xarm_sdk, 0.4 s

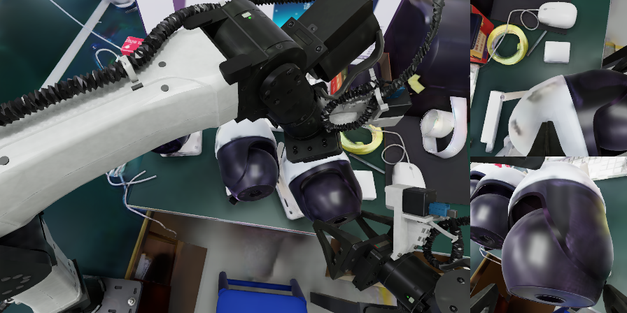R 159 -141 142, 70 55 -46, 34 -82 -45, 94. L 269 -105 201, 12 -51 -85, -99 -11 -7, 0. Camera 67 3 554, 43 8 -90, 9 -99 -5
right.set_servo_cartesian([158.5, -141.3, 142.1, -135.2, -50.0, -14.6])
right.set_gripper_position(846)
left.set_servo_cartesian([268.5, -104.9, 201.3, -175.2, -31.4, -86.1])
left.set_gripper_position(0)

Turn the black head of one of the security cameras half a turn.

right.set_servo_cartesian([163.3, -142.0, 137.6, -138.7, -50.3, -12.7])
right.set_gripper_position(844)
left.set_servo_cartesian([258.3, -87.8, 179.1, -179.1, -26.2, -83.7])
